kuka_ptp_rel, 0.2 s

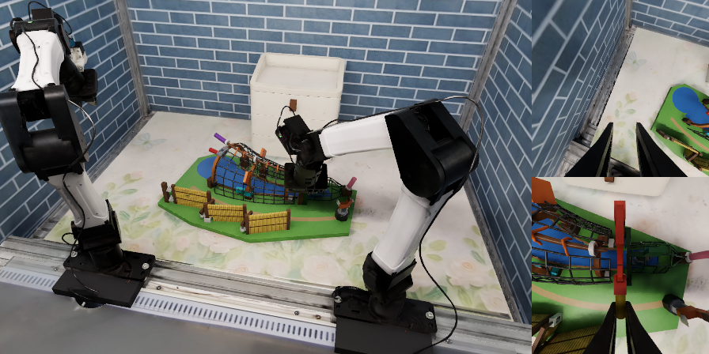R joints 46 84 50 -30 17 31, 268 -103 97, 50 9 -86, 17 -98 -1, 12. L joints 31 71 82 -67 7 10, 262 445 290, 54 19 -82, 34 -94 1, 31. Camera -467 -153 704, 77 15 -62, 20 -98 0

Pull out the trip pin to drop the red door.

R: PTP_REL {A1 0.49, A2 -1.00, A3 -0.89, A4 -0.26, A5 0.21, A6 0.42}
R: GRIP(0.0)
